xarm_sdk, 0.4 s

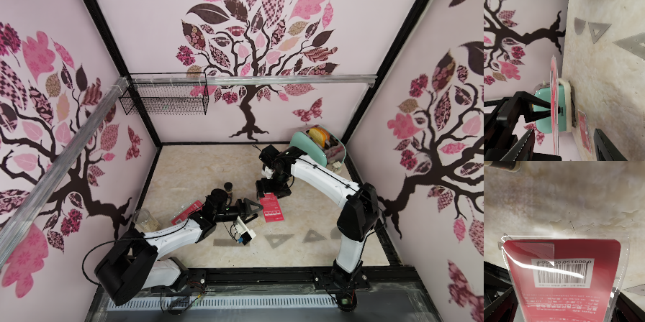R 272 -47 172, -7 24 -97, 18 -95 -25, 85. L 208 3 173, 19 -93 -30, -8 29 -95, 56. Camera -129 64 881, 64 -1 -76, -2 -100 -1
right.set_servo_cartesian([272.2, -46.9, 172.2, -165.6, 1.2, 11.0])
right.set_gripper_position(784)
left.set_servo_cartesian([207.6, 2.9, 173.2, -107.4, -1.1, -168.1])
left.set_gripper_position(522)

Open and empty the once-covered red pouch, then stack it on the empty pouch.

right.set_servo_cartesian([271.2, -46.0, 173.2, -165.4, 0.9, 11.2])
right.set_gripper_position(722)
left.set_servo_cartesian([216.6, -16.6, 179.1, -105.7, -0.2, -167.6])
left.set_gripper_position(516)
